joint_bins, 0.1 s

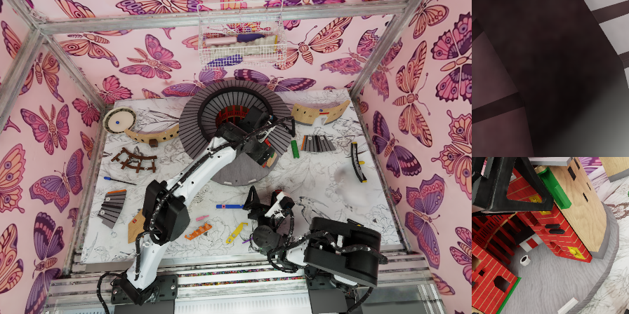R joints 67 106 20 70 67 48, 261 -91 106, 99 -4 -13, -11 -83 -55, 88. L joints -43 135 127 -53 1 6, 419 -86 138, 35 -35 -87, -75 -66 -3, 89. Camera 25 7 869, 44 -2 -90, -6 -100 -1

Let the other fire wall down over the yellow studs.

128 128 128 128 128 128 243 128 128 128 128 128 128 255
